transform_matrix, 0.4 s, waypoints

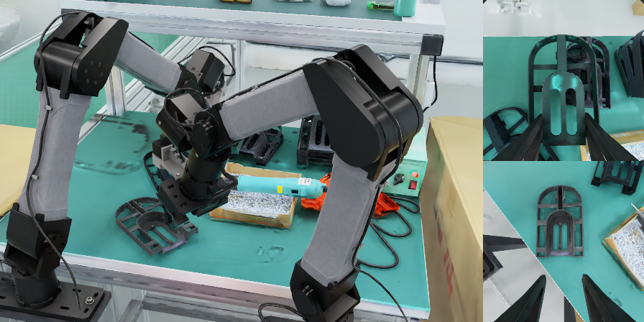R 169 36 84, 28 35 -89, 79 -61 0, 55. L 495 64 70, 64 -14 -75, -10 -99 10, 58. Camera -602 -235 664, 84 19 -50, 22 -98 0
right matrix: 0.544 0.792 0.276 0.169 0.709 -0.610 0.354 0.036 0.449 0.003 -0.894 0.084; gripper: 0.055
left matrix: 0.760 -0.099 0.643 0.495 -0.009 -0.990 -0.141 0.064 0.650 0.102 -0.753 0.070; gripper: 0.058

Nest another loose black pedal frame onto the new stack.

right matrix: 0.548 0.789 0.278 0.169 0.705 -0.615 0.353 0.036 0.449 0.003 -0.893 0.084
left matrix: 0.714 -0.127 0.689 0.507 0.004 -0.983 -0.185 0.051 0.700 0.135 -0.701 0.088; gripper: 0.045
